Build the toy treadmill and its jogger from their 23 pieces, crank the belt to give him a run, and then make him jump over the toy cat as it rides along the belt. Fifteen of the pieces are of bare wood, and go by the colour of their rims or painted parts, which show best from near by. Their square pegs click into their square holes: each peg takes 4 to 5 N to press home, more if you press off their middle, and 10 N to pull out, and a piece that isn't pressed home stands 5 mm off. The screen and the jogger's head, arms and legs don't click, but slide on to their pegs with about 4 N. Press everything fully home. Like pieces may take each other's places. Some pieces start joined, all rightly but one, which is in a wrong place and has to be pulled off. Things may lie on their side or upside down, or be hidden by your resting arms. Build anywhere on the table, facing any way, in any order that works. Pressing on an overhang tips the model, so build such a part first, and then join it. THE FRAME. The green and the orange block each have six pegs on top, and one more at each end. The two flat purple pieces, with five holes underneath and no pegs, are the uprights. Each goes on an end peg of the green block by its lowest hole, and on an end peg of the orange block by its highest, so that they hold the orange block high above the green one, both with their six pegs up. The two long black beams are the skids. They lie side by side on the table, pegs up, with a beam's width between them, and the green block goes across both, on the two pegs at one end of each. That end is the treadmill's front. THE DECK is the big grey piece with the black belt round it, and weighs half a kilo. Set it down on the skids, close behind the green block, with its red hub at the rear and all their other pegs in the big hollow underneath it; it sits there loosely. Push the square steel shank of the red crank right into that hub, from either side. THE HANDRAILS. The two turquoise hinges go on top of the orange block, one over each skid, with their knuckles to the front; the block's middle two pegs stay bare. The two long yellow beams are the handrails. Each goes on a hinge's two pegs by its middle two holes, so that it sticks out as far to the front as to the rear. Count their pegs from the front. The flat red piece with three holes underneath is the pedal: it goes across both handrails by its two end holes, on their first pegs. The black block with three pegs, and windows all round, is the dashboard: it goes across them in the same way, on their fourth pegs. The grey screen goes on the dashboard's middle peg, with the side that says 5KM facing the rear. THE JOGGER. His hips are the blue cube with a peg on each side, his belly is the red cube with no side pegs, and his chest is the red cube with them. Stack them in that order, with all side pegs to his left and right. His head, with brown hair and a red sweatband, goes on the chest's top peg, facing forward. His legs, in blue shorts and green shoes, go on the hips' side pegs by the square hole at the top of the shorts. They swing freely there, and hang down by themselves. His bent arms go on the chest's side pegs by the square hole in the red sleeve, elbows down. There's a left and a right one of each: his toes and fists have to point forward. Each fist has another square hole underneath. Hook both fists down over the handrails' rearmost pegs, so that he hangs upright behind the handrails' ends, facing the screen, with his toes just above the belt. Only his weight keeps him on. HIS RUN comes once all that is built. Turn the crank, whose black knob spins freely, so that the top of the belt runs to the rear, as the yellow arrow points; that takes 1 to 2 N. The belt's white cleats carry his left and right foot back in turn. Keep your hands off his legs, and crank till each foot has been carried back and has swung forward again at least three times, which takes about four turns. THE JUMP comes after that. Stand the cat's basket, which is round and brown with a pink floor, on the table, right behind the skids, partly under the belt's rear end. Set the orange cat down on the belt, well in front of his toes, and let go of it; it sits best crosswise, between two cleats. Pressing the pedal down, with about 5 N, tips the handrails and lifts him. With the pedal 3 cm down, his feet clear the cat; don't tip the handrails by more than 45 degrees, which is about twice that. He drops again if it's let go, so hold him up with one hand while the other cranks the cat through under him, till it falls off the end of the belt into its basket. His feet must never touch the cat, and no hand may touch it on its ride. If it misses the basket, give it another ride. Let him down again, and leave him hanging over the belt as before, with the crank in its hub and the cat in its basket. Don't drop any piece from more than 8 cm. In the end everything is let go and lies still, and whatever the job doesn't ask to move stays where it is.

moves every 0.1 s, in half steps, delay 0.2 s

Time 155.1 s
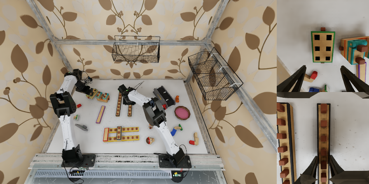C551 R479712384501594535600499499031 L385699402509598515593498464090

R499512502
R499510502500500500518
R499510502500500500518
R500510500500500500515
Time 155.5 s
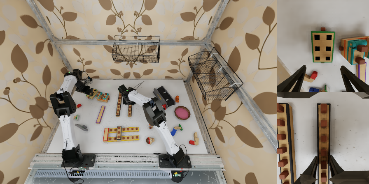C551 R479712385501594535600499499033 L385699402509598515593498464090

R501510498
R502510497
R501508498
R500508497
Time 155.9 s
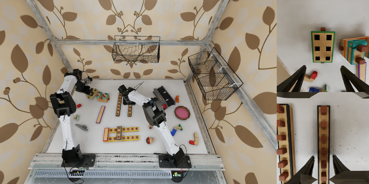C551 R479713385501593536600500498048 L385699402509598515593498464090

R501508496
R501508496
R501508496
R500506497
R500506497
R500506497
R500506497
R500506497
R500506497
R500506497
R500506497
R500506497
R500504497
R500504497
R500504497
R500504497
R500504497
R500504497
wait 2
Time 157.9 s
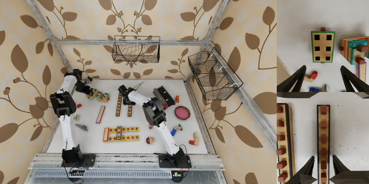C551 R479713385501593536600499498048 L385699402509598515593498464090

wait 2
L500516503500502503500
L498530506
L500536507
L500542503
L502542501
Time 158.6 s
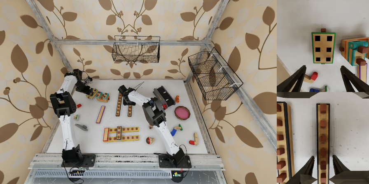C551 R479714385502593536600499498048 L385700403508598516593498463090

L502538501
L500534503
L500532503
L502534501
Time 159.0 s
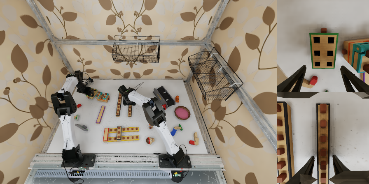C551 R479714385502593535600499498048 L385705404508598516593498463090

L503534500
L501530498
L501524496
L501518496
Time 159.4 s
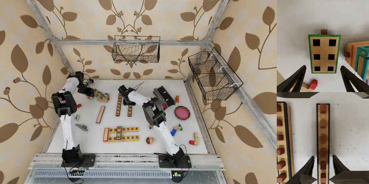C551 R479714385502593535600499498048 L385707404508598517593499463090

L499514494499500502460
L499512494499500502460
L499512494498500503469
L499512494498500503477
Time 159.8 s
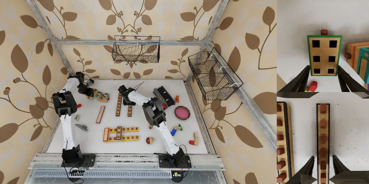C551 R479714385502593535600499498048 L385708405508598517593498463063

L499510494498500503477
L499512494498500503477
L499512494
L499512494
L499512494
L499512494
L501510496
L501510496
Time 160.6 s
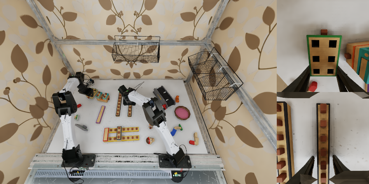C551 R479714385501594535600499498048 L385708405508598517593499463063

L501510496
L501510496
R500476493 L501484496
R500452483 L501456496
R497432480503502507500 L501406496
R492410484506504516500 L500360497503500500490
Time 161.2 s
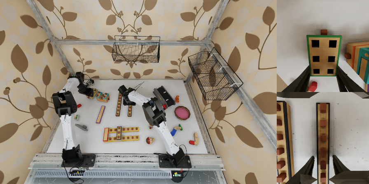C551 R480714384503594534600498498048 L385708404507598516593499463063

R477392498511508543500 L512364504511496495490
R468388507515512565500 L530396496513492489490
R466390513518514579500 L579426500520482472490
R464390523521514588500 L622410515536474457490
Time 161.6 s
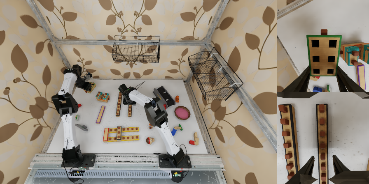C551 R478706381492594534599510495048 L385691408505597523593504464063

R464378523522510594500 L657372528555470443490
R461364517525504599500 L670338547574466435490
R464344502530496600500 L670334533575468423490
R470328491533492602500 L665342517569472417490
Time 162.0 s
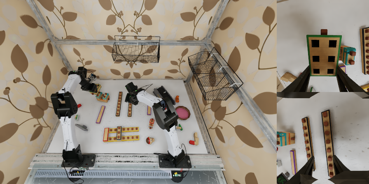C551 R477697381462584539587547486048 L406688403520593530596487476063

R480316469535484599540 L659354493559482410490
R492308453538476598540 L656356478555488406490
R506310423543468592522 L651354457548498404490
R516314401546462587500 L645346441546506405490
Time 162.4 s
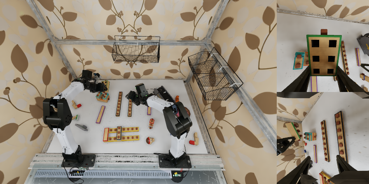C551 R478681376431557544559580490087 L431680396545574550589457484063

R525330375549456576500 L633342423540516406490
R531342360552452569500 L625340407536524408490
R535364348553450557500 L611344390528532412490
R536382339552448547500 L602348374524538414490
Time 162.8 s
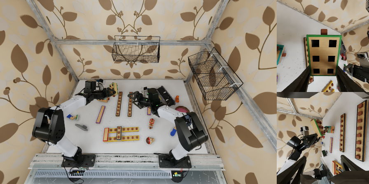C551 R483665361410522538526596507089 L451673380570548553564426481063

R500406380544460534500 L584358358520546421490
R467424425538472522500 L571366345518550427490
R464444464530484514500 L550374334515554434490
R476462478520490510500 L538382323514556439490
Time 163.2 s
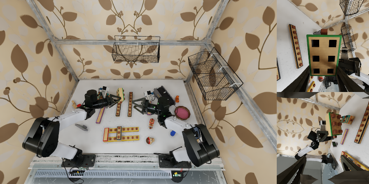C551 R486654344403500523505597524089 L465666358590521539531408478063

R494466491517498507500 L521394375520542455490
R499466492517498507500 L508406430523526467490
R499466492515498506500 L499418474525512479490
R499466492515498506500 L495432487525506486490
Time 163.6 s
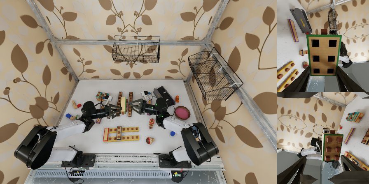C551 R483653342402498520503596526089 L471659338598502519506402479063

R499468492515498506500 L495444489523504489490
R499468492515498506500 L495448489523504489490
R499468492515498506500 L494448491524504490490
R499468492515498506500 L494450491524504490490
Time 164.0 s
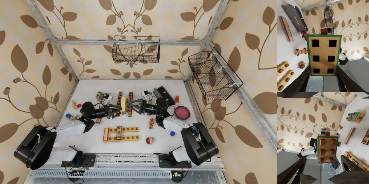C551 R483653342402498520503596526089 L471657337598500518503402478063

R499468492515498506500 L494452491523502492490
R499470492514498505500 L496452492523502492490
R499476492511498505500 L495454494521502491490
R499482492508498503500 L495454494521502491490
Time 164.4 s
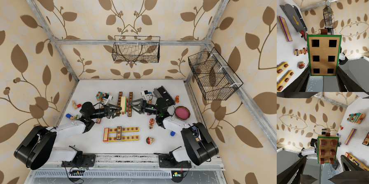C551 R483651342402496520502596529089 L471657337599499517503403477063

R499486492506500502500 L495454494523502492490
R499490494 L495456494522502493490
R499490494 L495456494520502492490
R499492494 L495456494522502493490
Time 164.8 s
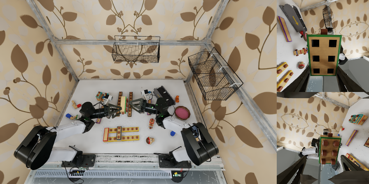C551 R483650342402495519501595531089 L471656337599498517502403477063

R500492493 L495456494522502493490
R500492493 L495456494520502492490
R500492493 L495456494520502492490
R500492493 L495456494522502493490
R500492493 L495456494522502493490
R501494496 L495456494522502493490
L495456494522502493490
L495456494522502493490
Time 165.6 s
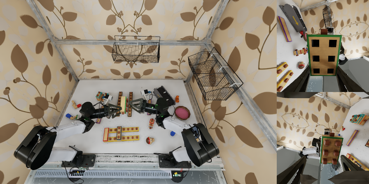C551 R483649341402494519500595532089 L471656337599498517502403477063

L495460494519502494490
L497468498516500494490
L499478502511500495490
L499484504508500496490
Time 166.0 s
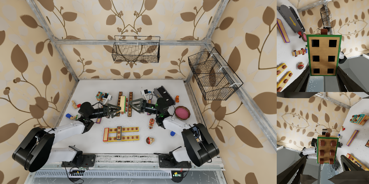C551 R483649341402494519500595532089 L470653336599496516500404472063

L499486504507500497490
L499488504
L499490504
L499490504
